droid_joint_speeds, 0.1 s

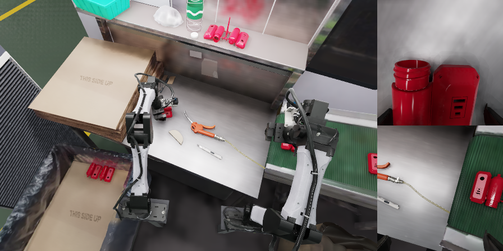R joints -14 77 100 -84 -6 -10, 276 -277 319, 52 -1 -86, -2 -100 0, 92. L joints 4 146 130 -67 14 77, 524 231 18, 14 -23 -96, -96 -29 -7, 91. Camera -106 35 962, 51 4 -86, 9 -100 2

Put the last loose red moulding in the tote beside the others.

[0.00, 0.00, 0.00, 0.00, 0.00, 0.00, 0.00, 0.00, 0.00, -0.12, 0.15, -0.01, -0.01, 0.00]
